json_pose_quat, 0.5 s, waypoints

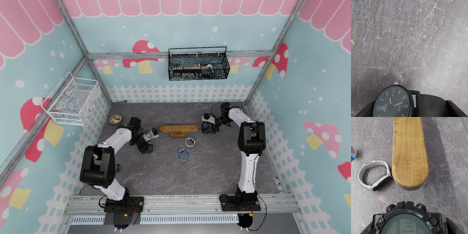R 435 -164 76, 1 77 -64, 100 -1 -1, 70. L 306 202 62, 10 -40 -91, -87 -49 11, 74. Camera -112 34 888, 62 0 -78, -1 -100 0
{"right": {"position": [0.435, -0.164, 0.076], "rotation": [0.301, -0.645, -0.634, -0.301], "gripper": 0.070}, "left": {"position": [0.306, 0.202, 0.062], "rotation": [0.149, 0.850, -0.484, 0.146], "gripper": 0.074}}

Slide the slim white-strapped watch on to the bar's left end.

{"right": {"gripper": 0.060}, "left": {"position": [0.384, 0.197, 0.082], "rotation": [0.301, 0.708, -0.548, 0.328], "gripper": 0.063}}
